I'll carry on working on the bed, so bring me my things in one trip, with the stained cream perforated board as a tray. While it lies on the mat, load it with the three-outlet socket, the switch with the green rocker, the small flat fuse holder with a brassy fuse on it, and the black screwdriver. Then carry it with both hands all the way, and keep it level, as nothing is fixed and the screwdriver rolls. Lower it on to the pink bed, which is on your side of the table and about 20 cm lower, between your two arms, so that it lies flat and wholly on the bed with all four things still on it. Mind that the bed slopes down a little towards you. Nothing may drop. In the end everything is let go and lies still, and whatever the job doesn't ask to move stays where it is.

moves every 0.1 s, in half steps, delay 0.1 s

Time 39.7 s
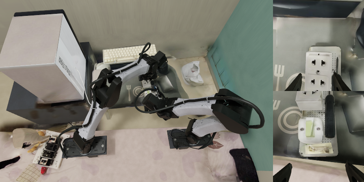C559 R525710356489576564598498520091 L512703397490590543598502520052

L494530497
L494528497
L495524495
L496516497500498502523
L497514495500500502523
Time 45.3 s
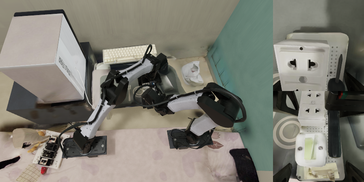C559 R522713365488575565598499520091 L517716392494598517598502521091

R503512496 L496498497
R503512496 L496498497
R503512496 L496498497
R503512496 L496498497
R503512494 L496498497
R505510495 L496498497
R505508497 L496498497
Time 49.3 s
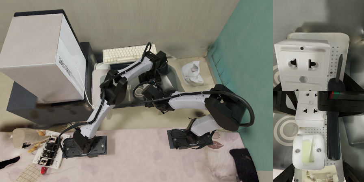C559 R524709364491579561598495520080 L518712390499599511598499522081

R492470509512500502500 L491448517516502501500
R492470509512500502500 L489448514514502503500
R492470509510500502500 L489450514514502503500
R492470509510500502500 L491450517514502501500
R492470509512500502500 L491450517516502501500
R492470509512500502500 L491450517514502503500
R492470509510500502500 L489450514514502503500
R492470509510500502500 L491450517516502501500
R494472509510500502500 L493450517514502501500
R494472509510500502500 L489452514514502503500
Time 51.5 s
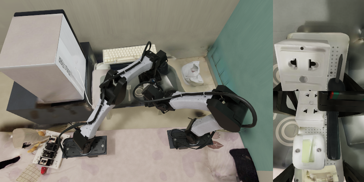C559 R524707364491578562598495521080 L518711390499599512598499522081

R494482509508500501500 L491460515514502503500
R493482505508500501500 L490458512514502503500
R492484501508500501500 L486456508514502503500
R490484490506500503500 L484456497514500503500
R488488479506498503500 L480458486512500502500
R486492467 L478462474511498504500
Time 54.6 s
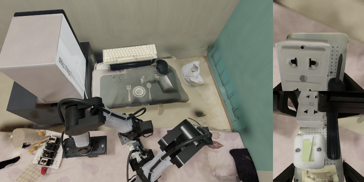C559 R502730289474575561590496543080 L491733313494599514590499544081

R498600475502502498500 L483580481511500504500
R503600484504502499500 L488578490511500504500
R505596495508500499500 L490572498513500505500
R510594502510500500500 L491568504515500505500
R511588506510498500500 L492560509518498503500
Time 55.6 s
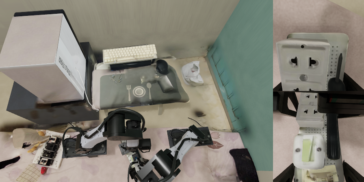C559 R499761283472571564590498543080 L488763307489597520590501544081

R518528511507500497500 L501504514514500501500
R520522512505498497500 L503500515513500498500
R520520512505498495500 L503496515513500498500
R522518512505498495500 L501496514513500498500
R522518512505498495500 L501496514513500498500
R522518512505498495500 L501496514513500498500
R522518512505498495500 L501496514513500498500
R522518512505498495500 L501496514513500498500
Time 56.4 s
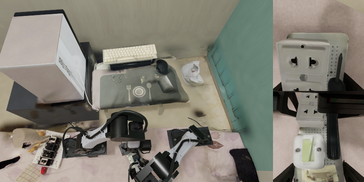C559 R499763283471570565591498542080 L488765307488597521590501544081

R520516512505500495500 L502494513512500500500
R517514509 L500494510508502499500
R515512505 L501496508506502501500
R514510503 L501496506
R514510503 L501496504
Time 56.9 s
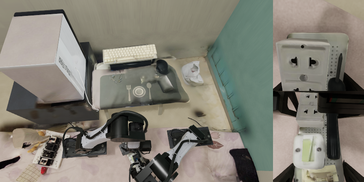C559 R500764284470568567590496544080 L488764308489596524589499546081

R514510503 L501496504
R514510501 L501496504
R514510503 L501496504
R514510501496504497500 L501496504
R514510501 L503496505
R514510503 L503496505
R514510503496504497500 L503496505
R514510503496504497500 L503498505
R514510503496504497500 L503498505
R514510503496504497500 L503498505
R514510503496504497500 L503498505
R514510503496504497500 L503498505
R512510500
R510510500
R511508498
R511508498496504497500
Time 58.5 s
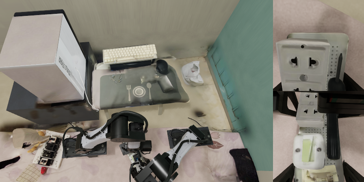C559 R500764285470568568590495544080 L489764309489596525589498546081

R509512498496504497500 L498502500
R509516498496504497500 L498506500
R509520498494504497500 L496510499
R507522495494504499500 L494516497
R505524493494504499500 L493518495
R505524493494504499500 L493518495
R503522492494504499500 L491518494495504503500
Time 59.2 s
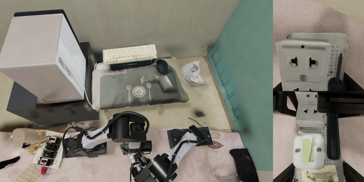C559 R501766285470567568589494545080 L489766309489596527589497546081

R503524492494504499500 L489518494495504503500
R503526492494504499500 L489520494495504503500
R503526492494504499500 L489522494495504503500
R504528491492504499500 L489524494495504503500
R500500500500500500500 L500500500500500500500
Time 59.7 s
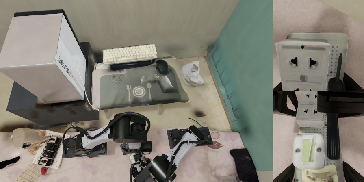C559 R501767285470566569589494545080 L489767309490596527589497546081

hold
hold
hold
R500502498498500500514 L500502500500500500514
R500502498498500500512 L500502500500500500511
R502502500500500498508 L502502498498498498508
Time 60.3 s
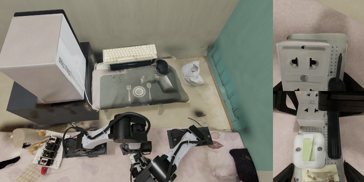C559 R501768285469567568589496545087 L489766310489595530590497544087

R504498509 L503506492492494497500
R502498509 L501508486488492498500
R502498511 L499508484486490497500
R497488493500502498500 L495498483486490497500
R492478478496502501500 L489488484486488497500
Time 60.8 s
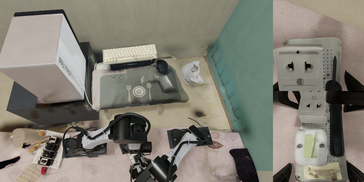C559 R501768284468567567589497545091 L489766312490594534591495540091

R494472468494502501500 L490478486487488495500
R489464461493502503500 L490472486487488495500
R494450466495500503500 L488468486484488497500
R496438469497498504500 L482466487484488499500
R500430480499494504500 L481462484484488499500
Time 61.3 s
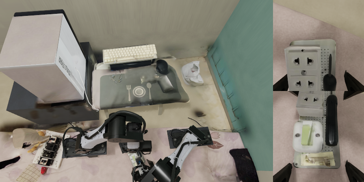C559 R504766280470569566589494546091 L489760312491593535591494540091

R507428495502492500500 L479460482484488497500
R502432502504490501500 L482462478484488497500
R492436501504488501500 L482464476484488497500
R484444497504488503500 L486476475482488497500
R482452499506488503500 L486486475482488497500
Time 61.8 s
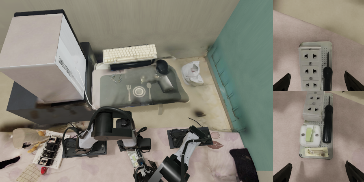C559 R506757278467569564587495550091 L488750313491593535591494540091

R482460501506490503500 L486496475482488499500
R483466503506492503500 L484504475482488499500
R483468503506494503500 L486506475482488499500
R481468503505494505500 L486508475482488499500
R482468501505496505500 L486508475482488499500
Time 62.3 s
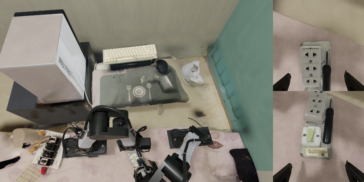C559 R507756278466569564585494552091 L488748313491593535591494540091

R482468501505496505500 L486508475482488499500
R482468501505496505500 L488506475482488499500
R482468501505496505500 L488506475482488499500
R482468501505496505500 L490506476482488497500
R482468501505496505500 L490508476482488497500
R482468501503496505500 L490508476482488497500
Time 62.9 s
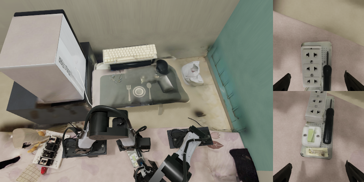C559 R506756278465569564585494552091 L487748313491593535591494540091

R484474501 L494508477482488497500
R489482504 L494508477482488497500
R495490507 L495508475482488497500
R496492509 L495508475482488497500
R497492508 L496508475482488497500
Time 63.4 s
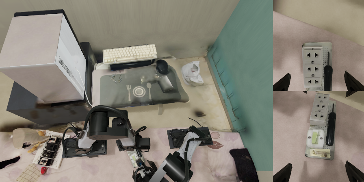C559 R505753277463568563584496554091 L487748313490593535591494540091

R497492508 L496508475482488497500
R497492508 L496508475482488497500
R497492508 L496508475482488497500
R497492508 L496508475482488497500
R497492508 L496506479484490497500
R497494506 L495506483488492498500
R497496504 L496504489492496499500
R499498504 L496502491494496501500
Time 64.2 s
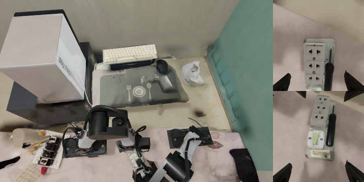C559 R504752277462567563584496555091 L487749311490595531590495544091

R499498504 L498502491494498501500
R499498504 L498502491
L501502492
L501502494
L499502494
L501502494
L499502494
L501502494
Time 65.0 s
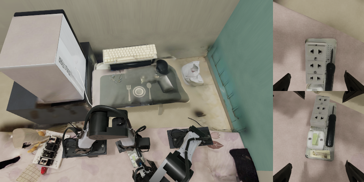C559 R504752277462567563584496554091 L486749310490595530590496544091

L501502494
L501502494
L501502494
L501502494
L501502494
hold
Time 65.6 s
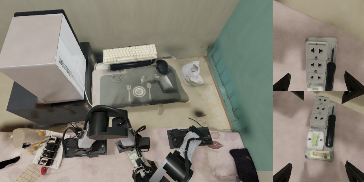C559 R504752277462567564584496554091 L486749310490595528589496545091

done
